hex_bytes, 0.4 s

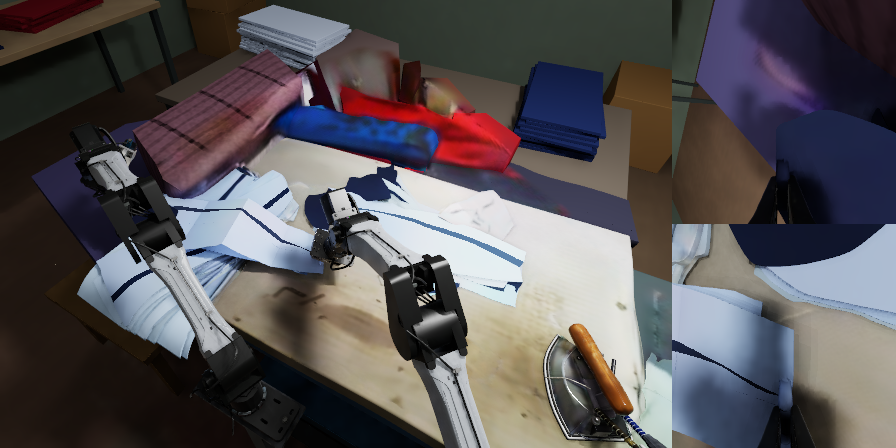R -29 742 611, -31 85 43, 93 37 -6, 9. L -590 658 770, -46 74 50, 83 56 -7, 9. Camera 775, 0 72 70, 100 0 0

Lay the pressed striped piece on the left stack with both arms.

8068008067FE7E77FFFFF80B7F880080F80A7FDFFF
